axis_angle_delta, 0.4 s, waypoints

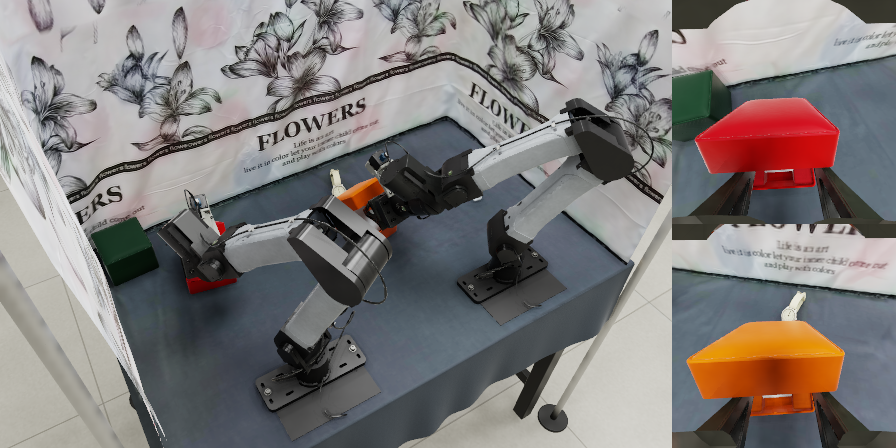R 235 -66 92, 75 12 -65, 18 -98 2, 61. L 296 296 94, 75 -19 -63, -23 -97 1, 62. Camera -492 466 962, 60 -35 -72, -51 -86 0

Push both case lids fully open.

right position: 4.8 1.9 3.6; rotation: 0.18 0.19 0.97 2.3; gripper: 6.2
left position: 4.6 0.2 3.4; rotation: -0.02 0.31 0.95 2.7; gripper: 6.2
